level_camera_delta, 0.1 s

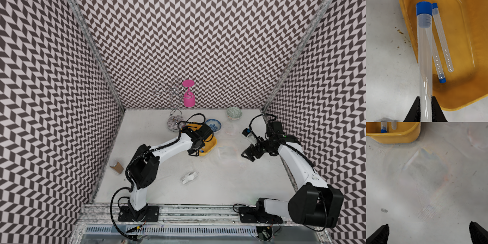R 346 735 396, -31 89 33, 75 2 66, 92. L 56 777 445, 4 91 41, 88 -22 42, 13. Camera 894, -1 78 63, 100 1 0

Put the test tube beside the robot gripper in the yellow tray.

R500500500500500500501 L521494528501492495487
